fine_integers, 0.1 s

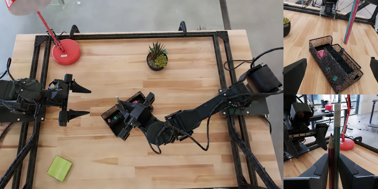R -55 40 239, 60 79 -14, 79 -61 -2, 11. L -23 168 179, -3 -94 -35, -99 -2 15, 80. Camera -223 -24 869, 31 -2 -95, -3 -100 1
-5481,3952,23888,-18046,-8712,-15564,1109,-2256,16813,17873,15316,-13477,8993,7980

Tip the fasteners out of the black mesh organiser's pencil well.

-7275,-1732,21727,-16986,-9858,-14615,0,-1500,12652,16564,18364,-13974,7069,7980
